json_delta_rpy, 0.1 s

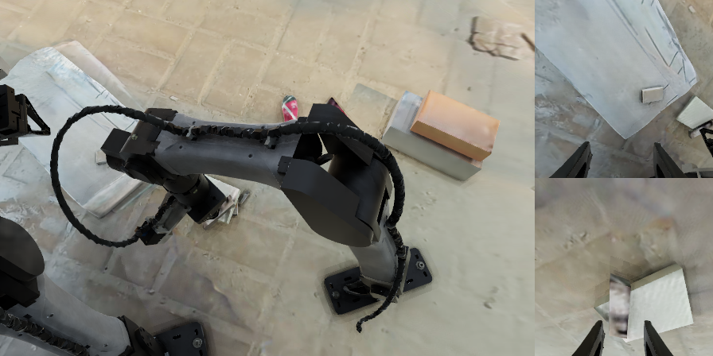R 220 52 65, -8 -13 -99, 89 44 -13, 36. L 377 288 204, 14 -21 -97, -12 -97 19, 55. Camera -2 15 697, 36 -13 -92, -31 -95 2

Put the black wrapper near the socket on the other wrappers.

{"right": {"position": {"x": 1.6, "y": -0.7, "z": -1.9}, "rotation": {"roll": -0.7, "pitch": 0.7, "yaw": -0.6}, "grip": 0.38}}
